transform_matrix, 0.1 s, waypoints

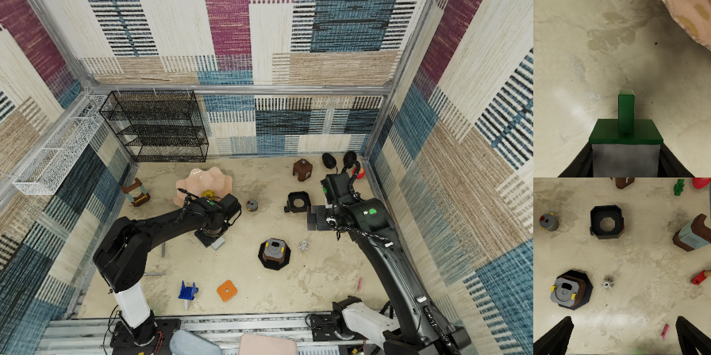R 240 -255 258, 52 0 -86, 1 -100 0, 93. L 295 134 55, 23 25 -94, 73 -68 -1, 47. Camera -132 -73 893, 64 -1 -77, -3 -100 -1
right matrix: 0.857 0.005 0.515 0.240 0.006 -1.000 0.000 -0.255 0.515 0.003 -0.857 0.258; gripper: 0.093
left matrix: 0.644 0.730 0.228 0.295 0.685 -0.684 0.253 0.134 0.341 -0.007 -0.940 0.055; gripper: 0.047

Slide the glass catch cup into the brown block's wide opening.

right matrix: 0.856 0.006 0.518 0.240 0.008 -1.000 -0.002 -0.255 0.518 0.005 -0.856 0.258; gripper: 0.089
left matrix: 0.637 0.736 0.229 0.294 0.695 -0.677 0.244 0.133 0.334 0.004 -0.942 0.054; gripper: 0.036
